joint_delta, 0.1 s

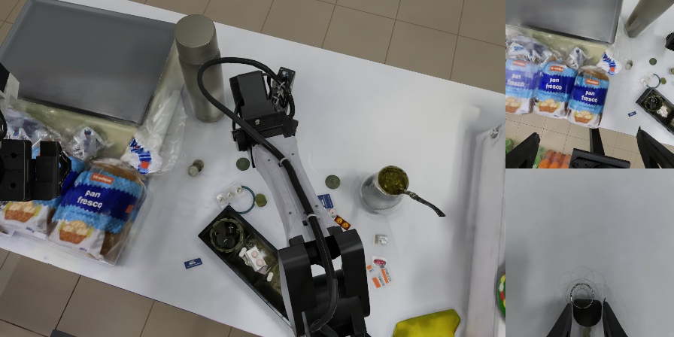R joints 32 151 129 -40 21 31, 548 69 23, 57 -6 -82, -7 -100 2, 27. L joints 28 79 98 -85 7 12, 254 323 309, 42 9 -90, 25 -97 2, 92. Camera 153 -4 782, 35 11 -93, 30 -96 0

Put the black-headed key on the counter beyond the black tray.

R489519521512500488495
